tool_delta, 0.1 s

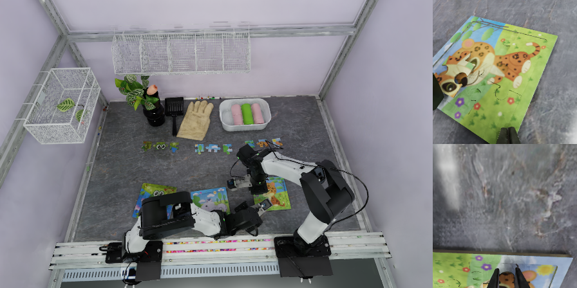R 156 940 372, 2 100 -2, -11 2 99, 11. L 167 952 290, 65 58 50, 52 14 -84, 0. Camera 970, 0 85 53, 100 0 0

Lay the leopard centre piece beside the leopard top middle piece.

R501502496499501500495 L494502501499498501500
